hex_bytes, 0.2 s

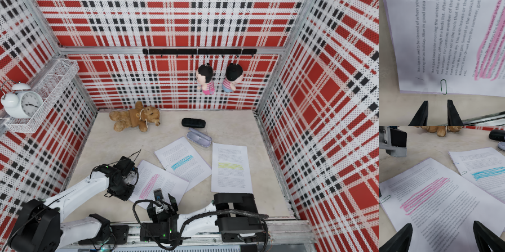R -121 822 236, -31 48 82, 94 0 35, 79. L -294 857 266, -1 100 0, 94 1 -35, 25. Camera 899, 1 78 63, 100 -1 0

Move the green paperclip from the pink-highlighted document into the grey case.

7FD8048007FC7FE7FA25C83481D8307FD83F75AB9B
